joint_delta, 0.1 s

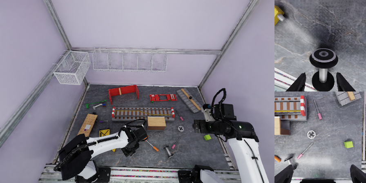R joints -4 61 72 -76 -1 -5, 226 -315 238, 43 0 -90, 0 -100 0, 92. L joints -57 90 54 -54 0 -96, 135 94 44, -1 1 -100, 63 -78 -2, 49. Camera -51 50 859, 64 1 -77, 3 -100 1

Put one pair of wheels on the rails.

L502519475552498502501
